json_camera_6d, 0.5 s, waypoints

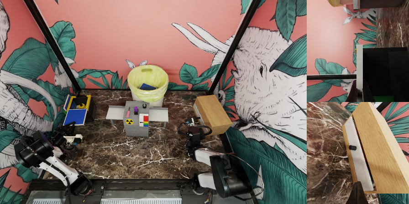R 294 175 917, 45 -36 81, 76 -31 -57, 0. L -492 135 863, 41 -71 58, -6 61 79, 7. Camera 904, 3 -63 -77
{"right": {"position": [0.294, 0.175, 0.917], "rotation": [-0.461, -0.877, -0.135, 0.762, -0.314, -0.566], "gripper": 0.000}, "left": {"position": [-0.492, 0.135, 0.863], "rotation": [0.910, 0.360, -0.205, -0.063, 0.611, 0.789], "gripper": 0.007}}

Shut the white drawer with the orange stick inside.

{"right": {"position": [0.294, 0.175, 0.917], "rotation": [-0.461, -0.877, -0.135, 0.762, -0.314, -0.566], "gripper": 0.000}, "left": {"position": [-0.492, 0.126, 0.872], "rotation": [0.917, 0.323, -0.235, -0.027, 0.637, 0.771], "gripper": 0.000}}
